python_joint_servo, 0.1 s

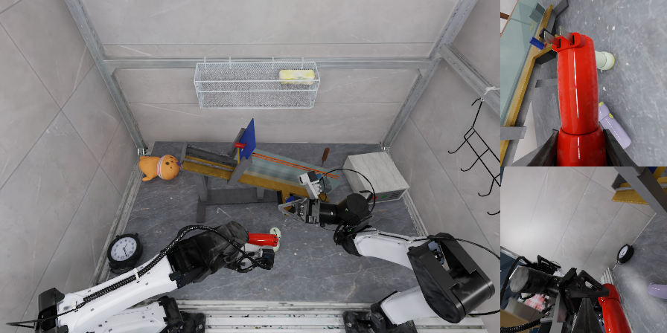R joints 26 85 32 68 -59 74, 248 -20 271, 7 99 13, 48 8 -88, 0. L joints -60 57 49 -42 -18 51, 185 88 199, 56 -39 -73, -76 11 -64, 43. Camera -114 72 896, 63 0 -77, -1 -100 0
right.servo_j([0.461, 1.485, 0.551, 1.193, -1.032, 1.294])
right.gripper.move(0.000)
left.servo_j([-1.046, 1.003, 0.856, -0.733, -0.308, 0.885])
left.gripper.move(0.043)

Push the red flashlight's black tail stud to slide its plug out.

right.servo_j([0.468, 1.494, 0.576, 1.188, -1.046, 1.279])
left.servo_j([-0.918, 0.995, 0.995, -0.841, -0.257, 1.038])
left.gripper.move(0.000)
